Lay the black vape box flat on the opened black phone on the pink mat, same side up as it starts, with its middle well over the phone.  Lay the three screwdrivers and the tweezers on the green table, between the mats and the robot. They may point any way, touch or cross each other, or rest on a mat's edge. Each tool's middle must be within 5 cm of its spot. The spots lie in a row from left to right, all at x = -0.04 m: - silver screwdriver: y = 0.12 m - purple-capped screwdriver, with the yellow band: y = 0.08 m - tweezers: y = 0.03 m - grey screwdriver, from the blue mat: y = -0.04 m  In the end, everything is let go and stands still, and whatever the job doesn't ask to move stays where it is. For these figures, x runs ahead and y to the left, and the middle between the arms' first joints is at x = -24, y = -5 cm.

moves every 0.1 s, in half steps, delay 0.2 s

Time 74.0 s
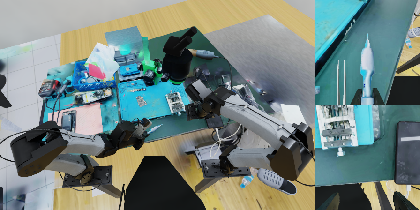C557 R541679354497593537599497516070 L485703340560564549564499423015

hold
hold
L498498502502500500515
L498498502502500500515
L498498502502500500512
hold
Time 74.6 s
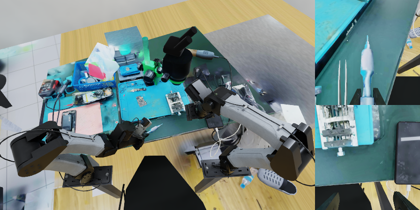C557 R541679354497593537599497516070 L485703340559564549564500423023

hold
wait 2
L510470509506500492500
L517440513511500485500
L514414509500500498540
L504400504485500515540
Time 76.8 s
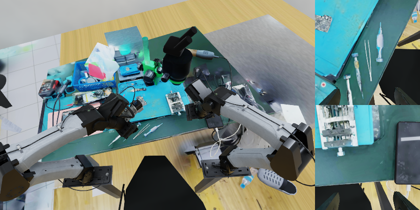C557 R541679354497593537599497516070 L470676339536587534566502425069

L508478502500504494500
L508478502500504496500
L508478502500504496500
L510478503502504494500
L510478505502502494500
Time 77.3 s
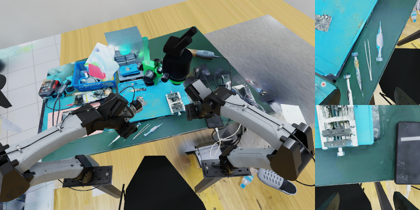C557 R541679354497593537599497516070 L469676338536587533565501424069

L510478505502502494500
L510478505502502494500
L510478505502502494500
L510478505502502494500
L510480503500502494500
L506486502
L502494500
hold
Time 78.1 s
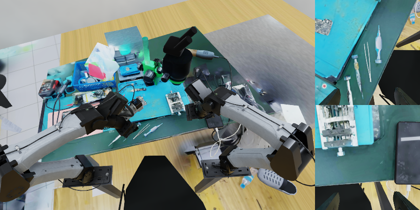C557 R541679354497593537599497516070 L471674339539586533565501424069

hold
hold
hold
hold
hold
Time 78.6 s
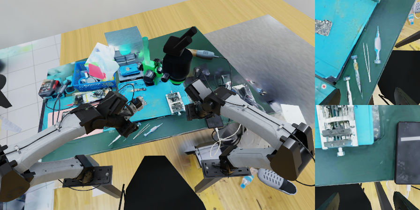C557 R541679354497593537599497516070 L471673339539586533565500424069

hold
hold
hold
hold
hold
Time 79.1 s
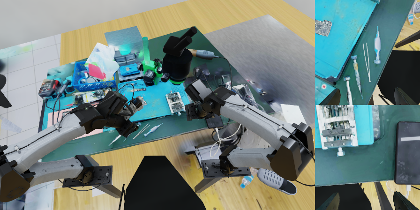C557 R541679354497593537599497516070 L471673339539586533564500424069

hold
hold
hold
hold
hold
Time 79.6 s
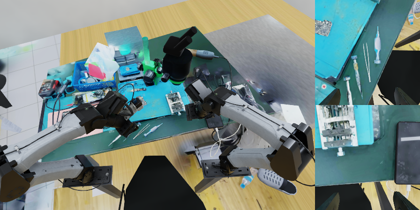C557 R541679354497593537599497516070 L471673339539586533564500424069

hold
hold
hold
hold
hold
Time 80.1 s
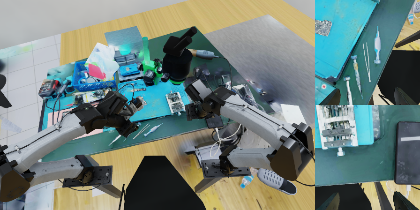C557 R541679354497593537599497516070 L471673339539586533564500424069

done
